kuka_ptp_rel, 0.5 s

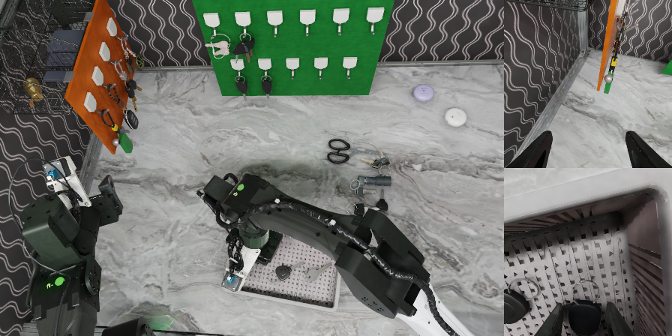R joints 60 139 116 -69 -13 -100, 205 104 18, -22 7 -97, 37 93 -1, 38. L joints 20 42 33 -16 4 0, 280 402 222, 86 29 -43, 32 -95 1, 67. Camera -3 -1 868, 44 13 -89, 7 -99 -11

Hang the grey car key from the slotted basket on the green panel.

R: PTP_REL {A1 -0.15, A2 -0.17, A3 -0.23, A4 0.12, A5 -0.33, A6 -0.19}
R: GRIP(25.2)
L: PTP_REL {A1 0.02, A2 -0.06, A3 -0.02, A4 -0.04, A5 0.02, A6 0.01}
